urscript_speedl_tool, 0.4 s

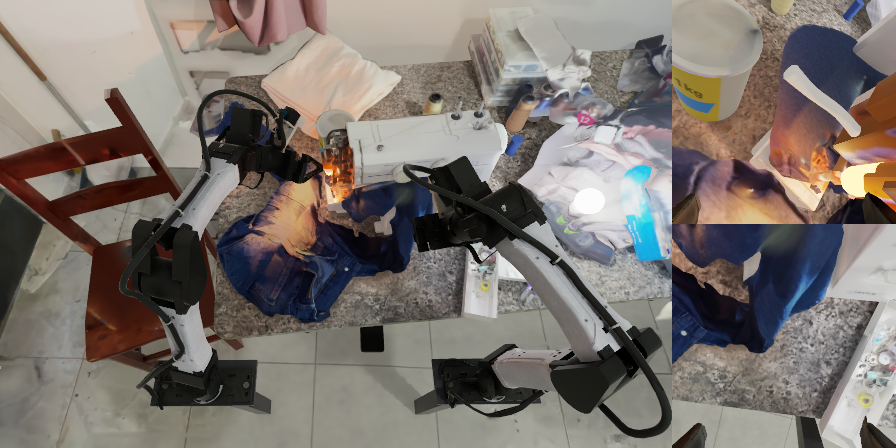R 199 733 363, -9 93 35, 98 1 22, 86. L -74 785 575, 71 60 37, 66 -40 -64, 90. Camera 966, -1 89 46, 100 1 0

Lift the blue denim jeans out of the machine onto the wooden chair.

speedl(in_tool([-0.003, -0.218, 0.167, 0.12, -0.16, -0.27]), a=5) # right
rq_move(19) # right
speedl(in_tool([-0.089, 0.019, -0.081, 0.77, -0.21, -0.64]), a=5) # left
rq_move(4) # left
